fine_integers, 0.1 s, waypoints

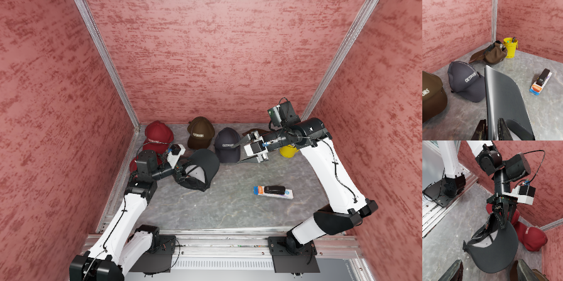R 214 -34 417, -12 89 -45, 78 36 51, 48. L 276 145 273, 55 -80 -23, -82 -57 3, 10. Camera -117 60 890, 63 -1 -77, 1 -100 1
21368,-3448,41698,-9287,-20907,-12073,4779,27609,14461,27325,18655,-9405,14440,970

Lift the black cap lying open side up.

21391,-3501,41713,-9298,-20890,-12078,4830,26309,13430,31006,16601,-11132,16642,0
